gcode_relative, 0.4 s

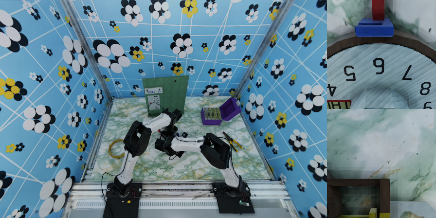R 248 -34 25, 45 -39 -80, -65 -76 0, 15. L 322 37 40, 1 -2 -100, 76 -65 2, 66. Camera -129 66 893, 64 1 -77, 0 -100 -2

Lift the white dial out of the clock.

T1 G91 G1 X0.0 Y0.0 Z0.0 A0.0 B0.0 C0.0 S0.0
T2 G91 G1 X0.5 Y-0.5 Z0.2 A0.0 B0.0 C0.0 S4.2
